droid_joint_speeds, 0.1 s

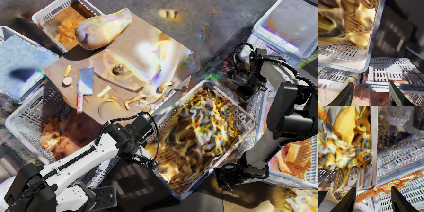R joints -17 107 74 -59 2 -48, 311 -413 412, -5 -3 -100, 51 -86 0, 52. L joints -54 88 55 -55 3 81, 146 96 429, -2 -7 -100, -71 71 -4, 52. Camera -11 2 1227, 39 -3 -92, -16 -99 -3

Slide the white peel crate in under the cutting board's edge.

[0.00, 0.26, -0.23, 0.45, 0.04, -0.04, 0.47, -0.19, 0.35, -0.06, 0.31, -0.03, 0.18, 0.47]
